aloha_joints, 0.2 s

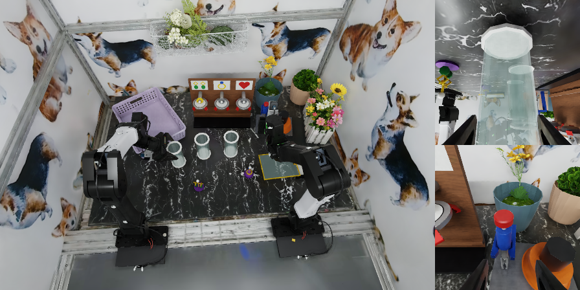R joints 13 91 39 32 18 7, 445 -247 148, 94 -8 -32, -8 -100 1, 50. L joints -2 100 68 -52 43 -98, 318 171 111, 6 -69 -72, 100 6 2, 63. Camera -197 1 977, 52 -1 -85, -6 -100 -2
[-0.037, 1.738, 1.183, -0.902, 0.754, -1.711, 0.68, 0.222, 1.592, 0.686, 0.567, 0.313, 0.122, 0.54]

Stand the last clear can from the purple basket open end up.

[-0.041, 1.766, 1.153, -0.858, 0.753, -1.713, 0.47, 0.197, 1.710, 0.778, 0.615, 0.257, 0.095, 0.54]
